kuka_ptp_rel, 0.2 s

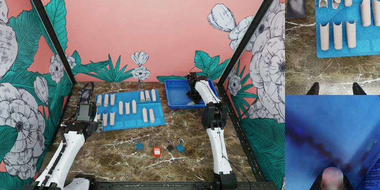R joints 4 157 148 -75 18 57, 539 -316 19, 11 -29 -95, -81 -59 9, 26. L joints -4 63 48 -43 -4 -6, 281 296 154, 53 3 -85, 5 -100 -1, 48. Camera -119 64 891, 64 -1 -77, -1 -100 1

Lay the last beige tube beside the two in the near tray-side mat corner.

R: PTP_REL {A1 0.00, A2 -3.58, A3 -2.39, A4 1.31, A5 -0.10, A6 -0.89}
R: GRIP(7.6)
L: GRIP(48.3)
